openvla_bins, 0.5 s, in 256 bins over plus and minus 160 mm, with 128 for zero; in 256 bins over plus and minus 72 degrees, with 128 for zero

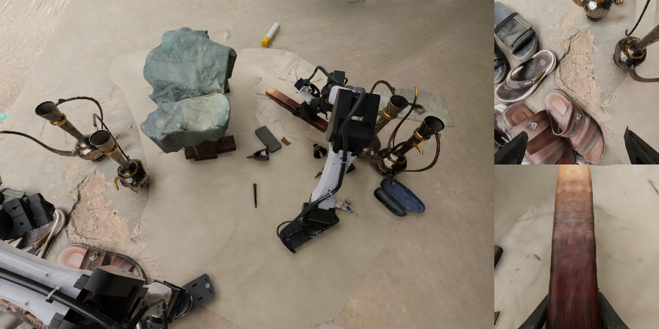R 208 -222 989, -51 -4 86, 68 -63 37, 40. L -476 116 521, -24 5 97, 88 -40 24, 92. Camera 823, 0 -48 -88

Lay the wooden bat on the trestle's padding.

89 143 31 144 122 121 0 128 128 128 128 128 128 255
